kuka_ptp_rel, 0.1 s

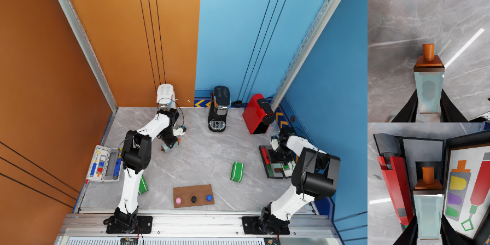R joints -21 100 64 -45 9 -19, 301 -450 40, 7 -19 -98, -4 -98 19, 36. L joints -22 127 108 -70 1 33, 400 150 51, -2 0 -100, -82 -58 2, 37. Camera -123 59 877, 64 1 -76, 1 -100 0

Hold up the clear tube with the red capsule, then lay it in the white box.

R: PTP_REL {A1 -0.57, A2 0.17, A3 0.09, A4 0.15, A5 -0.86, A6 -0.42}
R: GRIP(0.0)
L: PTP_REL {A1 0.05, A2 -0.06, A3 -0.07, A4 0.07, A5 0.09, A6 0.04}
L: GRIP(0.0)
